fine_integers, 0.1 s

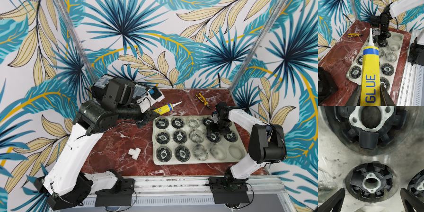R 283 -298 54, 0 0 -100, 2 -100 0, 91. L 196 86 416, 38 -73 -57, -91 -41 -7, 28. Camera -123 87 862, 62 -2 -79, -2 -100 2
28255,-29755,5414,31395,286,78,9088,19611,8585,41635,20284,-13673,11210,2782

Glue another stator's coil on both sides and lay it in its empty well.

28124,-29691,5201,31474,235,-54,9200,19610,8585,41647,20259,-13674,11213,2524
